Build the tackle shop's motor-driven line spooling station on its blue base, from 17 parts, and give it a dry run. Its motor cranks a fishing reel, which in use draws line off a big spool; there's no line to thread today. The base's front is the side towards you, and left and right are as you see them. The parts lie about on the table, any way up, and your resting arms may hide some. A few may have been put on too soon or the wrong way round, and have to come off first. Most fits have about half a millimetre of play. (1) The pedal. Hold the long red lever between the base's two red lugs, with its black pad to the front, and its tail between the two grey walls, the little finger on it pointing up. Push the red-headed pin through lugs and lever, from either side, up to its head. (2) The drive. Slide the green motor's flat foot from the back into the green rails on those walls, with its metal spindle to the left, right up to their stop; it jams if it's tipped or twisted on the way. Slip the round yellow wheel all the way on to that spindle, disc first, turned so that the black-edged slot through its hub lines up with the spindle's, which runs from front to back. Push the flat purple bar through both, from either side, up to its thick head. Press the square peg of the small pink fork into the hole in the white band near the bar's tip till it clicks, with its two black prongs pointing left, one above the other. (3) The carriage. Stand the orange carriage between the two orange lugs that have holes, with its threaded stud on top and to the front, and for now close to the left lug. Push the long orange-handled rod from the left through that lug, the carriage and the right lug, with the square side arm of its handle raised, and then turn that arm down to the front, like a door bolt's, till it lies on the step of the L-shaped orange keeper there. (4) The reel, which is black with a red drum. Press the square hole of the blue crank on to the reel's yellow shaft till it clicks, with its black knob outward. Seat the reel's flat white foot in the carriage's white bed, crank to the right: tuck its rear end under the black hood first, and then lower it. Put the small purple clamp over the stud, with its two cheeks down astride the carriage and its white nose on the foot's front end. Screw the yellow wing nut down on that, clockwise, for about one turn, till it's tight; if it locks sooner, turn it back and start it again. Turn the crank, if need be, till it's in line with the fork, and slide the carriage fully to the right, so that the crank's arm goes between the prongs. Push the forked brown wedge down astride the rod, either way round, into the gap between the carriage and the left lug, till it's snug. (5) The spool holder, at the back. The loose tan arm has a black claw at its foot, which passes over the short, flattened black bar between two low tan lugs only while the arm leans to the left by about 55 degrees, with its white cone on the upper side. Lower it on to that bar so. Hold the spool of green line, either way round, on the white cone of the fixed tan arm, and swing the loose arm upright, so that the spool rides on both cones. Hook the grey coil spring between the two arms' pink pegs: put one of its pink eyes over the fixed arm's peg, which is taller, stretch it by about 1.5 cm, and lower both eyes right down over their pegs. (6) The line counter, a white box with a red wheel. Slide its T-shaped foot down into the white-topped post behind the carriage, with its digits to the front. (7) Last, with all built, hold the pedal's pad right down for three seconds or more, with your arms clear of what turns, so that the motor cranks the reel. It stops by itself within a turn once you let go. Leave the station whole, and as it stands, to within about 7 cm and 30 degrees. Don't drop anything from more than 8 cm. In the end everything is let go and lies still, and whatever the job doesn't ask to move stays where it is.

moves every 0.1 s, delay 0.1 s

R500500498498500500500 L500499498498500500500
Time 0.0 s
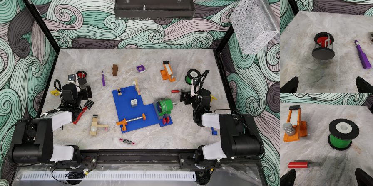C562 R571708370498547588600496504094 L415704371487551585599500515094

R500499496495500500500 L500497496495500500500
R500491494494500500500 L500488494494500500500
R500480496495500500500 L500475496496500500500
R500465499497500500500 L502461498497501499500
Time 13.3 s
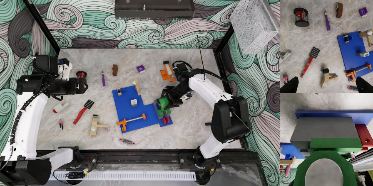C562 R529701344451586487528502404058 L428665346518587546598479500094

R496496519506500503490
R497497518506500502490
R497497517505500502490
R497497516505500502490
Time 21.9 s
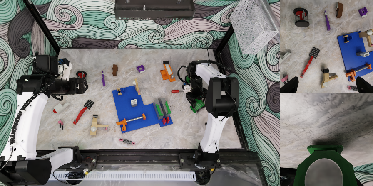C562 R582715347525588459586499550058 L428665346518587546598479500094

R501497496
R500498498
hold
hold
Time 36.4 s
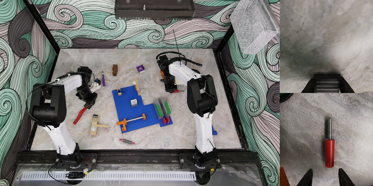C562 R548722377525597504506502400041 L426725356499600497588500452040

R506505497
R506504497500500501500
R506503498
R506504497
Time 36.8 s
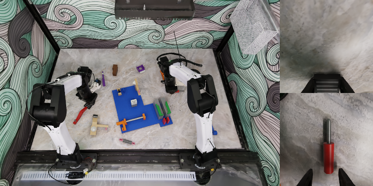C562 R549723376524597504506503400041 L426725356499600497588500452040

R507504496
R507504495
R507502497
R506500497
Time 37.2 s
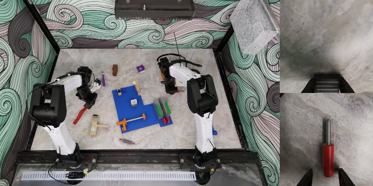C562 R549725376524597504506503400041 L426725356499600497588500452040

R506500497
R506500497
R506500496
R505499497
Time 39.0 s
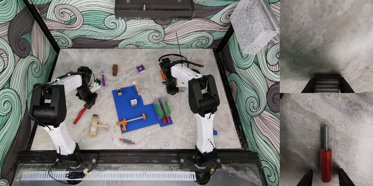C562 R550725375524597504506502400030 L426725356499600497588500452040

R499498501500500500482
R498498502500500500487
R499499503501500500487
R499499503501500500487
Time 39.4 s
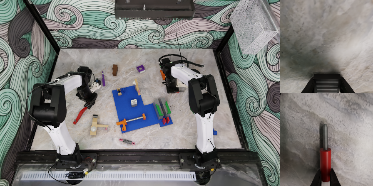C562 R550725375523597503506501400014 L426725356499600497588500452040

R499498504
R498498503
R499498504
R499499504
R500499503
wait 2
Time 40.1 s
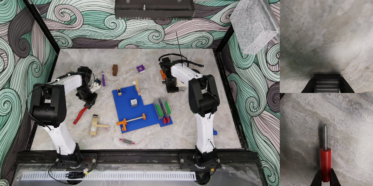C562 R550724376523597504506502400014 L426725356499600497588500452040

hold
R501492498499500499490
R501484496498500500490
R501473501500495502490
R500466505501490505490
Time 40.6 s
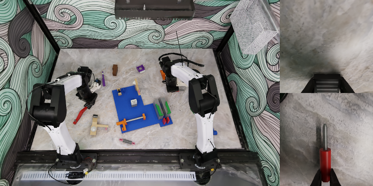C562 R550723376523597503506502400014 L426725356499600497588500452040

R500466508504486506490
R501469511506485507490
R502475512507485507490
R501481513507485507490
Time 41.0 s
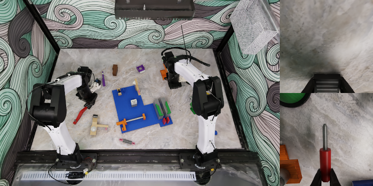C562 R550712378517598509518506402014 L426725356499600497588500452040

R503480514509483506490
R505477514511480506490
R506472515513478506490
R506468517515476506490
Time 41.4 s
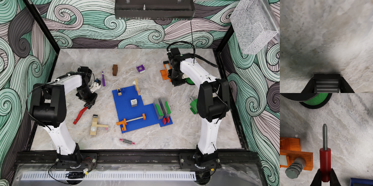C562 R552706381509598518533514407014 L426725356499600497588500452040

R506467517517476504490
R505468517517475503490
R505469515517475502490
R504468515518474501490
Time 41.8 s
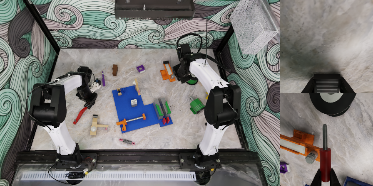C562 R555698383502595530548526416014 L426725356499600497588500452040

R507469508517473500490
R508469503516472499490
R512469494514470499490
R514471487513469499490
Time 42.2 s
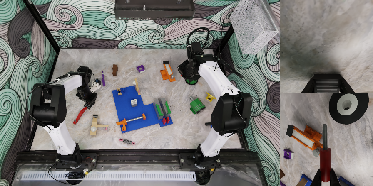C562 R559689383493591540566534433014 L426725356499600497588500452040

R514476478510469499490
R513481471507470500490
R508488472504474500490
R506491468503475501490
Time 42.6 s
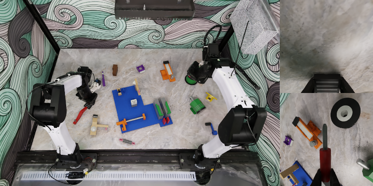C562 R566682375484589544580537453014 L426725356499600497588500452040

R504493464503475502490
R504493464503477503490
R503490462505477504490
R501490462506477504490
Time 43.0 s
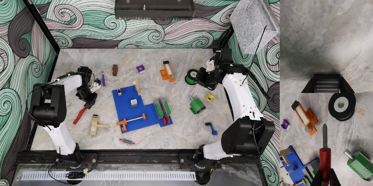C562 R570679364476588540587538469014 L426725356499600497588500452040

R499492464506479505490
R497493469506481505490
R495494475507483505490
R494496479506486505490
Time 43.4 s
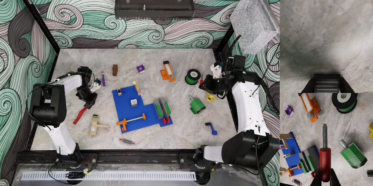C562 R573675352467586539590541486014 L426725356499600497588500452040

R493497482506488504490
R493498488505490504490
R495499491505492504490
R496499493505494504490
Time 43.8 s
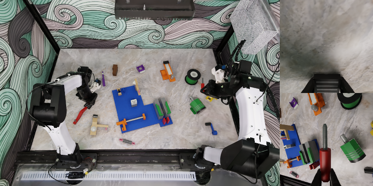C562 R573673347464584539591542495014 L426725356499600497588500452040

R497500493505496504490
R497498493505496504490
R497498494505497504490
R497499496504497504490
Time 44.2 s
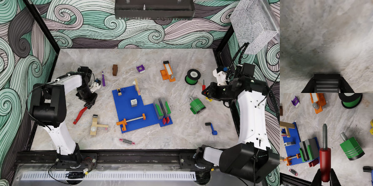C562 R574673344463583541591542496014 L426725356499600497588500452040

R496501498503497504490
R495501500503497504490
R495501502503497504490
R495501502503497504490
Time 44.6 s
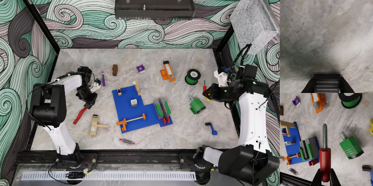C562 R574672343463583541591542497014 L426725356499600497588500452040

R495501502503497504490
R495501502502498504490
R496501502502498503490
R498499503503499502490
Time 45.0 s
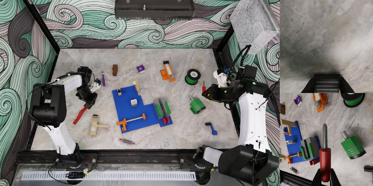C562 R573673343460582541589545499014 L426725356499600497588500452040

R499499504
R500499503
R501499503
hold
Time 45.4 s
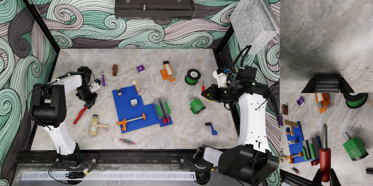C562 R573673343458580542589546500014 L426725356499600497588500452040

hold
hold
hold
hold
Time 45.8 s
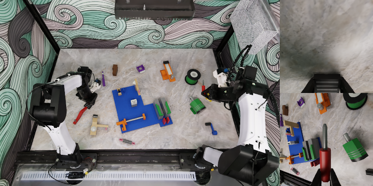C562 R573673344459580543589546500014 L426725356499600497588500452040

R500500500 L499491495497500500490
L499483490495500500490
L492470486494499506490
L485459486494498511490
L484459489496498512490
L483459488498498514490
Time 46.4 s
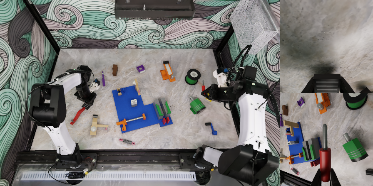C562 R573673344459580543589546500014 L424721353494599491588501452040

L482462486498498515490
L480462485498497517490
L480460487499497517490
L481453488500499520490
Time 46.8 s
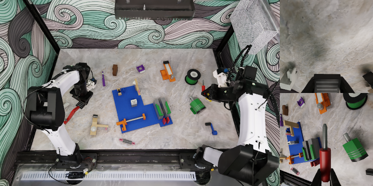C562 R573673344459580543589546500014 L419712350480597488588513454039

L481446487500502521490
L484452488500502519490
L496454493501507516490
L507457498501512514490
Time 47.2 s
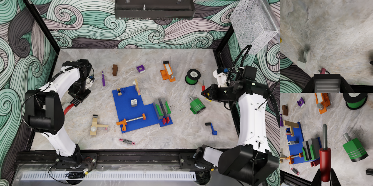C562 R573673344459580543589546500014 L415701349464593490583526451040

L522462504501518511490
L531468508500522508490
L521477503499517506490
R500501499501496498490 L515484501498514505490
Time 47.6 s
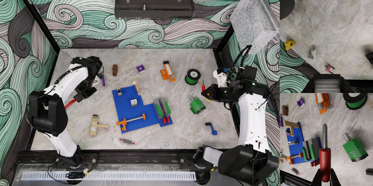C562 R573673344459580543589546500014 L425694352458591499571532438040

R500503499501492495490 L511489499497512505490
R500504498501488493490 L514489501497512505490
R500506497501487492490 L519489503497513505490
R500507496501482490490 L528489504497517505490
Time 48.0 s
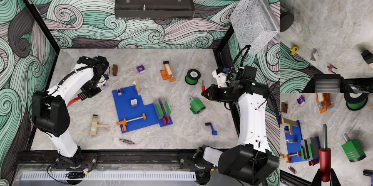C562 R573673344459581542590543505014 L431692353457590502563532429040

R500508496501479489490 L533488503497521506490
R500507497501482491490 L525489501497517505490
R500507496501481491490 L526489499497517505490
R500508495500479490490 L529489498497518506490
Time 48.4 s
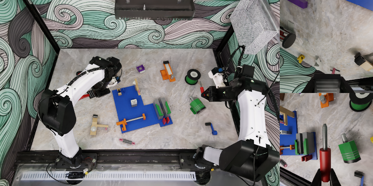C562 R574676343460584536591534522014 L443691354457590509546530417040

R499506496500482492490 L522489498498515506490
R500507496500481492490 L528489496498518506490
R500508494500480492490 L530489494497519506490
R500506495499483493490 L523489496498516506490
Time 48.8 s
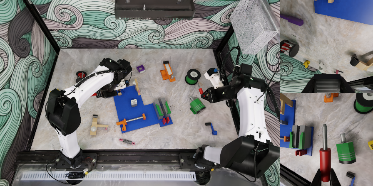C562 R574678343461587531589526538014 L454690354458589515530529409040

R499507495499481493490 L526490494498517506490
R499507494499479493490 L529489491498519507490
R499506494499482494490 L524489493499516506490
R499507493498481494490 L527489491499517506490
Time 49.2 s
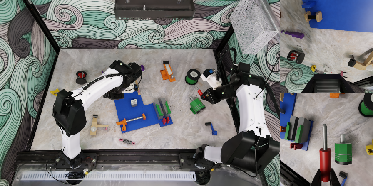C562 R574679342462589525583520553014 L465689352459589521512528405040

R499507492498479494490 L528490489499518507490
R499506493498481495490 L523490491499516506490
R499507492498480495490 L526490488499517507490
R499507491498479495490 L528490485499519507490
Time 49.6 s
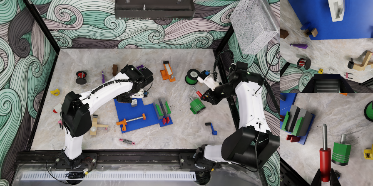C562 R575681342463591521575516564014 L474688349461589526497526404040

R499506492497481495490 L524490487500516506490
R499507491497481496490 L525491483500517506490
R500507491497479496490 L526490482500518507490
R499506490496481496490 L523490485500516507490
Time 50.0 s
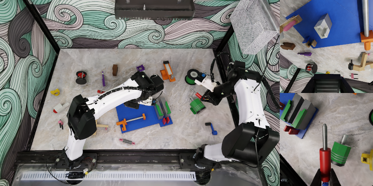C562 R575683341464592515562512578014 L486688343464588531477524406040

R499506490496480497490 L525492483500518506490
R499507489496479497490 L526493480499519507490
R499506489496481497490 L521493482500517506490
R499506489496480497490 L525495481498518506490
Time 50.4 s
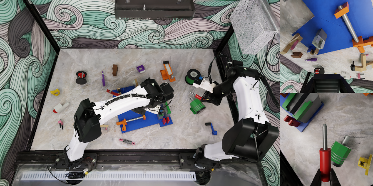C562 R575684341465593509549510586014 L495688337468588535462522410040

R499506488495479498490 L526498479497519505490
R499505489495480498490 L524499482497517505490
R499507489495479498490 L524504480494517505490
R499507489496478498490 L527508478491519504490
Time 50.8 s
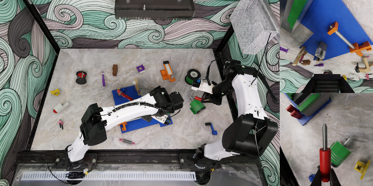C562 R576686341467594504532507594014 L505689331472588538444517419040

R499505489496481499490 L522507480491516504490
R498507488495480498490 L523511479490517503490
R496509488494479498490 L526514479488518503490
R496509488494482498490 L521511482490515502490
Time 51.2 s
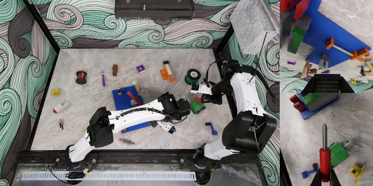C562 R575687340469595499515506599014 L513694325476591534430508429040

R493514490495482498490 L524514480489516502490
R490518491496481497490 L525516477488518502490
R490518491495484497490 L522511481490515501490
R486526489495484497490 L522515478489517501490
